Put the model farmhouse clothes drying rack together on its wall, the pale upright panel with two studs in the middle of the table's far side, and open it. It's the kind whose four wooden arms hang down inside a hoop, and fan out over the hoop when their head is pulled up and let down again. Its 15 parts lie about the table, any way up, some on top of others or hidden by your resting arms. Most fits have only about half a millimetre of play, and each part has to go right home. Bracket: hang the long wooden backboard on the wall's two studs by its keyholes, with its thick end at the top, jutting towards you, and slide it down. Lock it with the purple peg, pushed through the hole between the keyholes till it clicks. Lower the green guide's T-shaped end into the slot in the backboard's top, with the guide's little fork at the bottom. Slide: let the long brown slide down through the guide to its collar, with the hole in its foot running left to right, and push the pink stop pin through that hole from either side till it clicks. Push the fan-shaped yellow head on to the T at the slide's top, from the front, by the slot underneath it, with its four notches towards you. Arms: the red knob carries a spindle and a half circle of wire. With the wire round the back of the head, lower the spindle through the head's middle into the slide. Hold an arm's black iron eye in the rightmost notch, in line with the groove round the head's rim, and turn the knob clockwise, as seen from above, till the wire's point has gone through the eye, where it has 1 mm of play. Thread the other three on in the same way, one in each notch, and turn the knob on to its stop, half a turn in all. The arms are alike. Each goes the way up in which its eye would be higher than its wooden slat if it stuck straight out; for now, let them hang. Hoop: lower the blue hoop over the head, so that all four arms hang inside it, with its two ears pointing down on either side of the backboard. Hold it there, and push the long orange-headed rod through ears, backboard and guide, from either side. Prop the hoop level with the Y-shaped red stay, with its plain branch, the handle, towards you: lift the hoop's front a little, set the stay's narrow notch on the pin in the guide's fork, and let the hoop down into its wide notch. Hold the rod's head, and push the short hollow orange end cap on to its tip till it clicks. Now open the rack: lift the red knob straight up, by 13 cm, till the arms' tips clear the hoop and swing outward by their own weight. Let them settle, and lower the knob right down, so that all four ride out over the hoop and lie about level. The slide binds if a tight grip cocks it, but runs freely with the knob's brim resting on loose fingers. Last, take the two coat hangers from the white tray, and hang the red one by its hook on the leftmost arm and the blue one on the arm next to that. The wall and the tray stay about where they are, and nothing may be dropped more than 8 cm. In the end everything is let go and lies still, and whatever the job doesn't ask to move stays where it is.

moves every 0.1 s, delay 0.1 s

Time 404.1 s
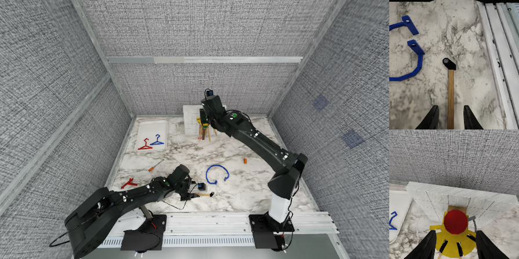C550 R514613383488550586599496516050 L504684299571571497495501400032

L510503504501499498500
L520507507502498497500
L523515504501499499500
L521520502500499501500
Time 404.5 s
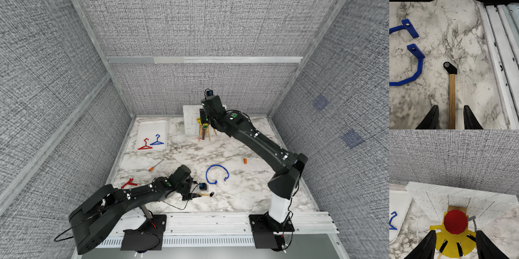C550 R514613383488550586599496516050 L507685299571570497494501400032

L516514503
L513509504
L511503505
L509503505
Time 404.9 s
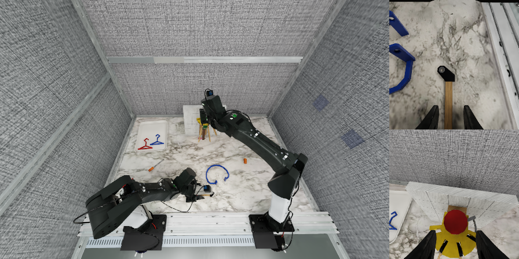C550 R514613383488550586599496516050 L511690298570571496494500400032

L507505503
L506506502500499501500
L505506501
L504505502
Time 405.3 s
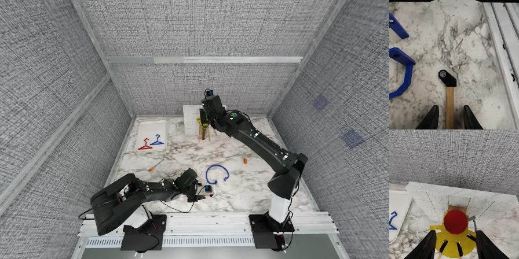C550 R514613383488550586599496516050 L513691298571571496494501400032

L504502502
L503501502
L503501502
L503501502
